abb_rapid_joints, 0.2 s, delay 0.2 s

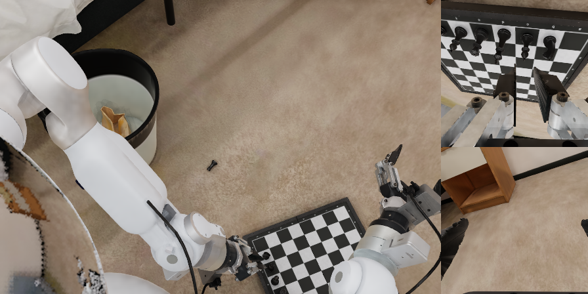R joints -49 75 -2 82 42 3 15, 669 -69 315, 96 23 -16, 16 -92 -37, 101. L joints 11 -52 85 -99 90 4 37, 363 36 86, 47 -35 -81, 41 90 -15, 17. Camera 122 -76 1142, 32 32 -89, 71 -70 0
T_ROB_R: MoveAbsJ [-49.0,74.9,-1.5,81.7,42.2,2.6,14.6], vmax, fine, tool0;
T_ROB_R: g_MoveTo 101.0;
T_ROB_L: MoveAbsJ [11.4,-52.1,85.2,-98.7,90.4,4.1,36.7], vmax, fine, tool0;
T_ROB_L: g_MoveTo 17.1;

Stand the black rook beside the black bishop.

T_ROB_L: MoveAbsJ [17.6,-42.1,71.7,-105.0,66.1,13.3,31.4], vmax, fine, tool0;
T_ROB_L: g_MoveTo 17.2;
